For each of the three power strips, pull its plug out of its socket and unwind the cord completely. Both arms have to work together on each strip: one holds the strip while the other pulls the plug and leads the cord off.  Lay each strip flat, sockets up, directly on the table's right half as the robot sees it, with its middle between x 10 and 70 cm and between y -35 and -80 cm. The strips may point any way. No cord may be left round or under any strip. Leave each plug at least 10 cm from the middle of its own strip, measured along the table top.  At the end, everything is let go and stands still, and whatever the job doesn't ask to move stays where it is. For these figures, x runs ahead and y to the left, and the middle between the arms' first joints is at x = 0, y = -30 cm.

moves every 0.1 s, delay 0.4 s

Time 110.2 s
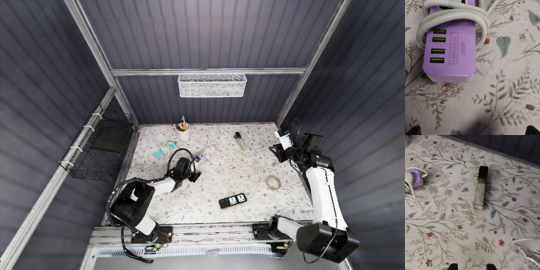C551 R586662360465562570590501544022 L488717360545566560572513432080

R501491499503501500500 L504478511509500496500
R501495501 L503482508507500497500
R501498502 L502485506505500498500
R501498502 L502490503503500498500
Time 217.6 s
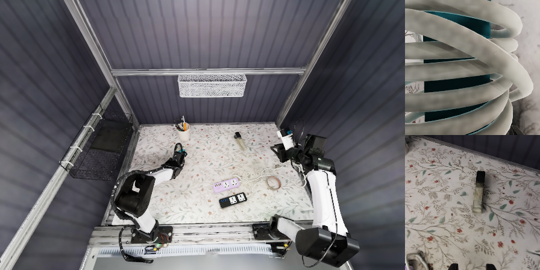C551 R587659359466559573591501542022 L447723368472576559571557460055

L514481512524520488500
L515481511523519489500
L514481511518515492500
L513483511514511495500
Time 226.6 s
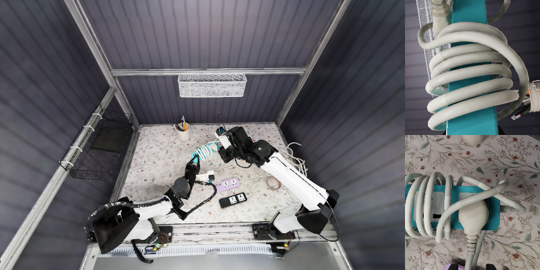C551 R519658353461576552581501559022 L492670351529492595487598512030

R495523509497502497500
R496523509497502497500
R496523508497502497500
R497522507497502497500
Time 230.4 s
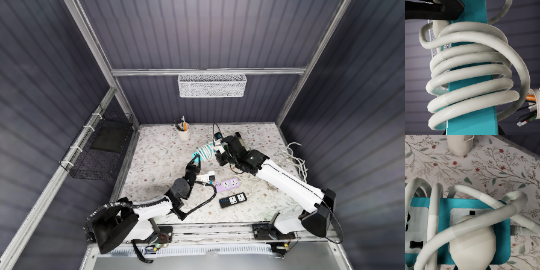C551 R517665356466568565584490553014 L494667349533489594490598515030

R501464502507496518490 L497509503497497503490
R499462500504494520490 L497509503497497503490
R498460499503495520490 L496508503498497503490
R498460498507498514490 L496508502498498503490
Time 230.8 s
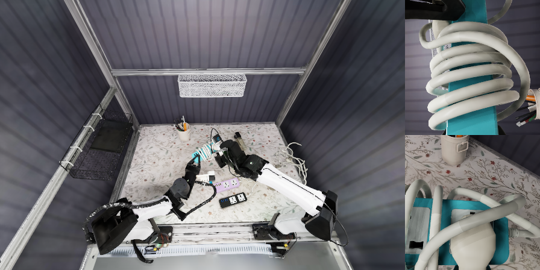C551 R517664357468562572584483552014 L494667349533489594491598515030

R499460498511501507490 L496508502499498503490
R499460498512501506490 L496508501499498503490
R501460500512502506490 L496508501499498503490
R501461500511501507490 L497508501499498503490
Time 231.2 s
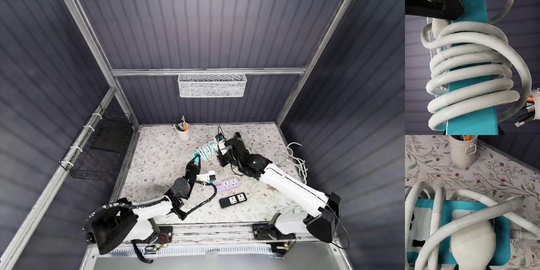C551 R517665357460562568583492556014 L494667350532490594491599514030

R501461500511501507490 L497508501499498503490
R501461500511501507490 L497508501499498503490
R501461500511501507490 L497508501499498503490
R501462500511501507490 L497508501498498503490
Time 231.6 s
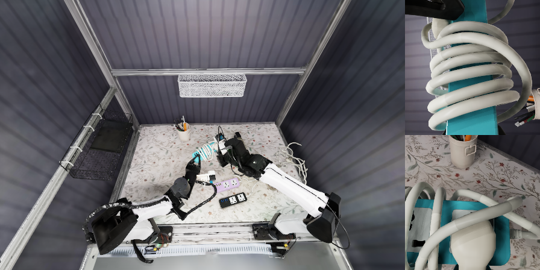C551 R517664357460561568583492555014 L494667350532490594491599514030

R501466501509501507490 L497510502497498503490
R500470502508501507490 L497512503496498504490
R500475504506501506490 L496515504495498505490
R500478505506501506490 L496518504495498506490
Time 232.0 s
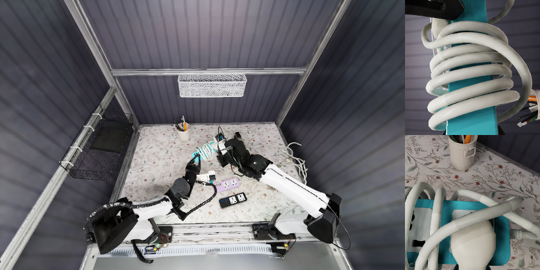C551 R517663356460560569583491555014 L494666349532487594492598516030

R500479504505501505490 L496518504494497506490
R499479504505501505490 L496518504494497506490
R498482504505501505490 L496519504494498506490
R499482504504501505490 L496520504494498507490
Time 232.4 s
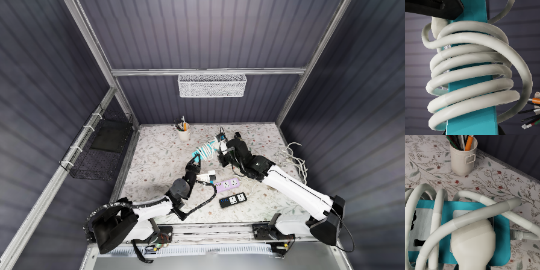C551 R518660356459558571583490556014 L494664349532484593495598518030

R499484504504501505490 L497521504493498507490
R499486504504501504490 L497522505493497507490
R500489504503501503490 L497524505492498508490
R500491504503501503490 L497525505492498509490
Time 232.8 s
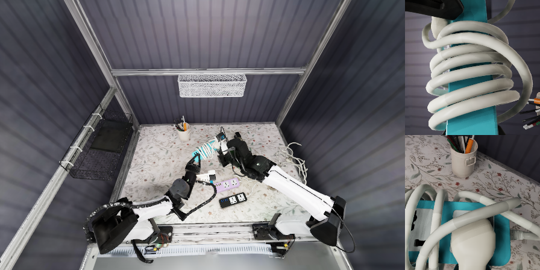C551 R517659356458556571582490556014 L494663349532483593496598519030

R500494504502502502490 L498525504492498509490
R497519499495499496490 L507511499497503505490
R489544493488495491490 L509503498499504503490
R489550493487494489490 L511497497501506501490
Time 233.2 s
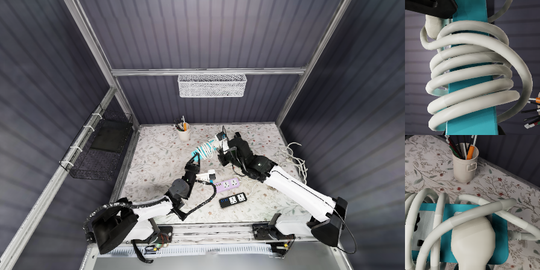C551 R517653356457551574583491555014 L492664350529485594495598518030

R492546493488495490490 L511495497502506501490
R496538493490496492490 L511491497503506499490
R499527494492498494490 L510486496504506496490
R501517497495499496490 L508483496505506494490
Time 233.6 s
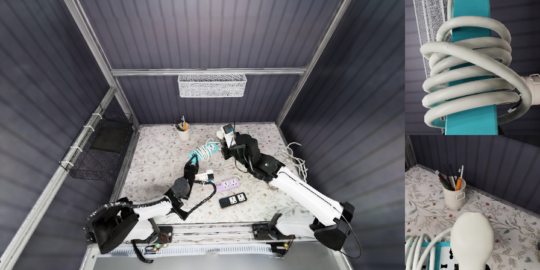C551 R519644359457541581587493550013 L490671351525494597488599510030

R501511499497500497490 L507481496505505492490
R502509500498500497490 L505481497505504492490
R503508501498501497490 L503481497505502492490
R502507501 L502481498505501492490
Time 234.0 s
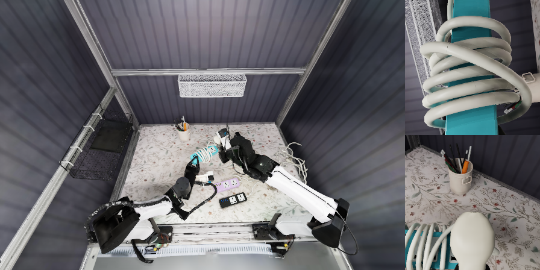C551 R517652357456549576584492553013 L491674351526498596481598507030

R502504501 L500483499504501492490
R502502501 L499486500503500494490
L500490500502500496490
R501498501 L500492499502500497490
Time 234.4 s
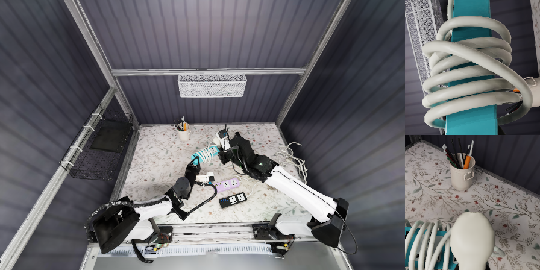C551 R517653357457551574584492554013 L492674351529497596481598508030

R501498501 L499494500
R501498501 L499495500
R501498501 L499497500
R501498501
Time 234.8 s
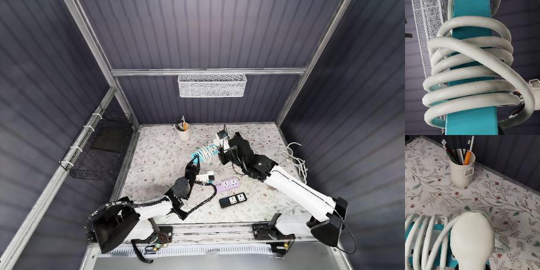C551 R517655357457552574584492554013 L492671351529494595486598511030

R501498501
R501498501
R501498501
R501498497502498502490 L495496500496496495490
